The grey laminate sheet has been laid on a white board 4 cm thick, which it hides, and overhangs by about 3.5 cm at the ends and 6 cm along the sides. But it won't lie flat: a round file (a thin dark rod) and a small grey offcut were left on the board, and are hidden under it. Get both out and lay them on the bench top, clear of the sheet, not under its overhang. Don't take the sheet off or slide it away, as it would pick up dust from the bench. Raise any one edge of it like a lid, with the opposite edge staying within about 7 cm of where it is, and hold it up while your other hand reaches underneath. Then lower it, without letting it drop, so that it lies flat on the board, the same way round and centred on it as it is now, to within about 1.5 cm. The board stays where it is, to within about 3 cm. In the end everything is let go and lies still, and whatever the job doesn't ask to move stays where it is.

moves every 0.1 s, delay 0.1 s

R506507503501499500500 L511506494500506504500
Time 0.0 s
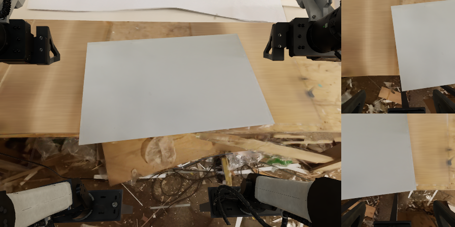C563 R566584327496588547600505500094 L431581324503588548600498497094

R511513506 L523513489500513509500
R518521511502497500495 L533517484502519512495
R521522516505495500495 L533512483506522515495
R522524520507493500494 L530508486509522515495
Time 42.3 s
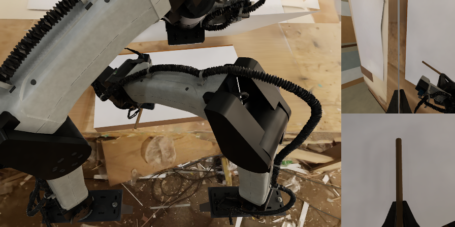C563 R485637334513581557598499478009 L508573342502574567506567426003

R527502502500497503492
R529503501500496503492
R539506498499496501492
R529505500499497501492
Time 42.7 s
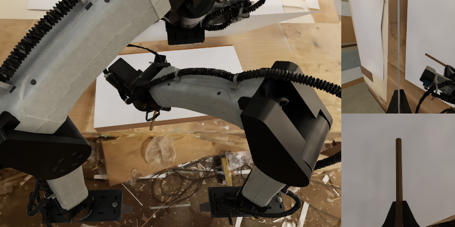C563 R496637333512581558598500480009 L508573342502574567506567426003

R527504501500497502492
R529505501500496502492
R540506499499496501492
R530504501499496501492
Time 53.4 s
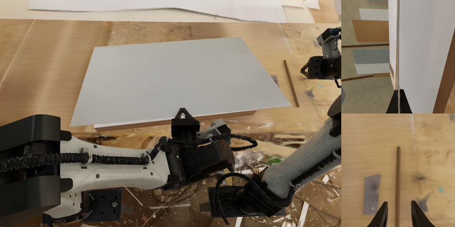C563 R621635358499581558600503497032 L512624315501528596501596472003

R500503500 L494507496507497503498
R500503500 L494504497506497503498
R500503500 L494503497505497503498
R500503500 L493501498504497503498
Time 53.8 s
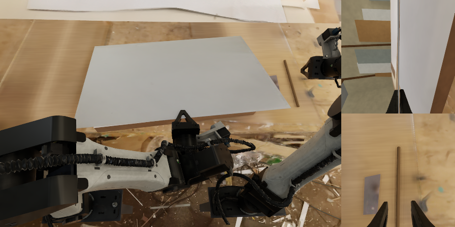C563 R621635358499581558600503497032 L512626315501525597501597475003

R500503500 L493501497504497503498
L493502497504497503498
L493502497504497503498
L493501498504497503498
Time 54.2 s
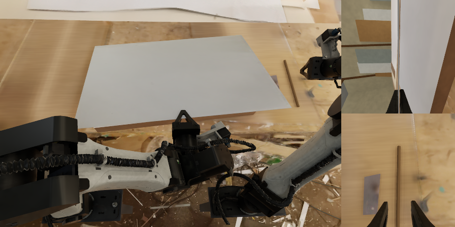C563 R621636358499582558600503497032 L513626314501524597502597476003

L493500499503498503498
L494499500502498502498
L497499500
hold
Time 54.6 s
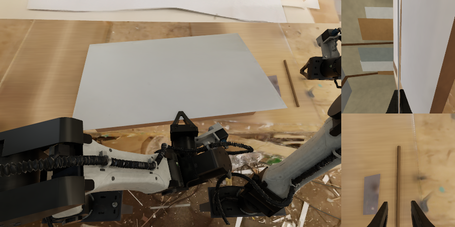C563 R621636358499582558600503497032 L511626314499522598500598478003

hold
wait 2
L500504498
L499508496
L499511494499502501498
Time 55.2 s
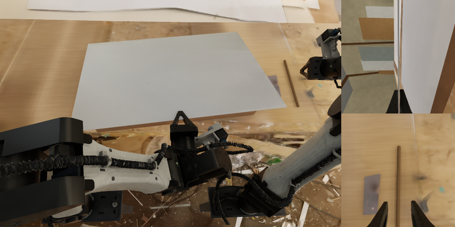C563 R621636358499582558600503497032 L511626314498521598500598479003

L497514493
L497517494
L500518496498500498498
L501524496498500498514
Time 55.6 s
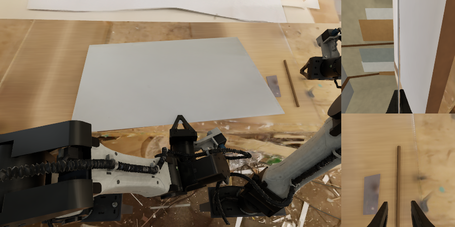C563 R621636358499582558600503497032 L510629312499521598499598479003

L502528496497500499506
L503533496496501500511
L505534496494502499506
L506529497493502497506
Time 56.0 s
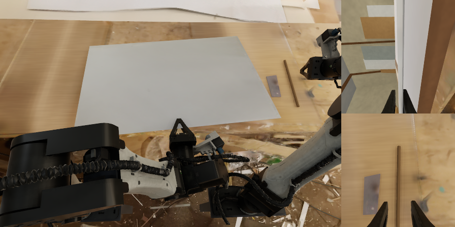C563 R621636358499582558600503497032 L510635311496518598498598482013

L506526497493502497500
L506523498493502497500
L507522498493502498500
L507522498493502498500
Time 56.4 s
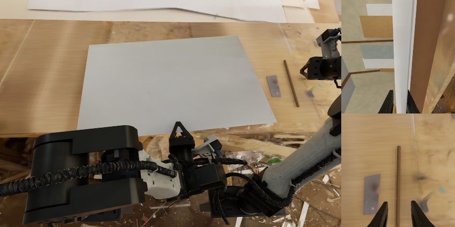C563 R621636358499582558600503497032 L509639311496518598499598481016

L507518498493503498500
L507519498492503499505
L507519498492503499505
L507521498492502499500
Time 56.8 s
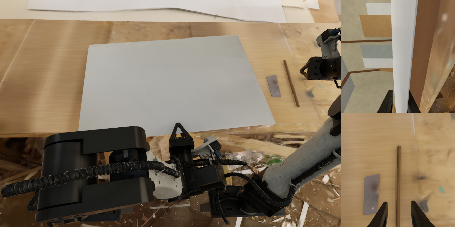C563 R621636358499582558600503497032 L509641311495518598500598482019

L507520498492503499500
L506517499492503499500
L505515498492503500500
L505515498492503499500
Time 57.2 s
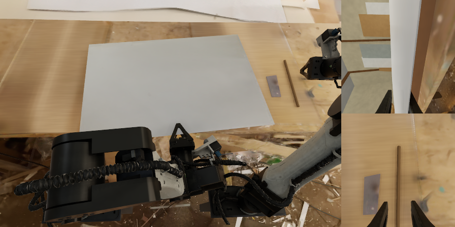C563 R621636358499582558600503497032 L510643311495518598500598482021

L505515498492503499520
L506515498492503500520
L506514498492503500510
L504514498492503502500
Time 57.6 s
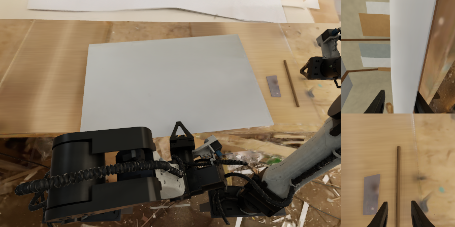C563 R621636358499582558600503497032 L511643311495518598504598482040

L501514498493504503500
L501513498494503503500
L500510498495502502500
L499507499497502503500
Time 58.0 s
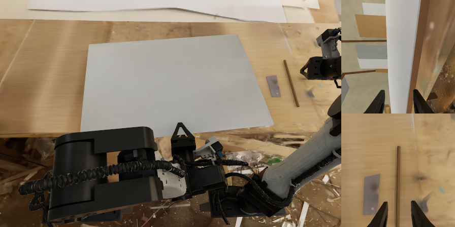C563 R621635358499582558600503497032 L511645311496523597503597477040

L499503499
hold
hold
hold
